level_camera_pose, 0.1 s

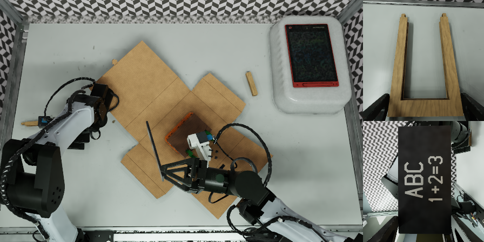R -32 636 37, -99 -4 16, -6 99 -13, 68. L -364 836 178, -73 68 -6, -8 1 100, 89. Camera 851, 1 97 25, 100 -1 0
R492659259401496516494599487068 L409709295427568494492501600089

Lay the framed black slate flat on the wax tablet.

R492659259401496516494599487053 L409709295427568494492501600087
